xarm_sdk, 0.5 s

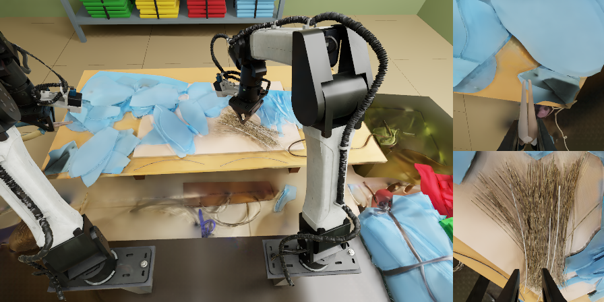R 384 -116 74, 2 2 -100, 77 -64 0, 23. L 353 428 101, 0 1 -100, -98 -20 -1, 19. Camera -108 -19 586, 59 -5 -81, -6 -100 2
right.set_servo_cartesian([384.2, -115.8, 73.7, 179.7, -1.6, 50.0])
right.set_gripper_position(207)
left.set_servo_cartesian([352.6, 427.8, 100.7, -179.6, 0.5, -78.3])
left.set_gripper_position(171)

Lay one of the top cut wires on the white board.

right.set_servo_cartesian([384.4, -113.0, 52.2, 180.4, 0.5, 53.7])
right.set_gripper_position(195)
left.set_servo_cartesian([346.6, 452.3, 115.8, -180.4, -0.3, -78.8])
left.set_gripper_position(0)
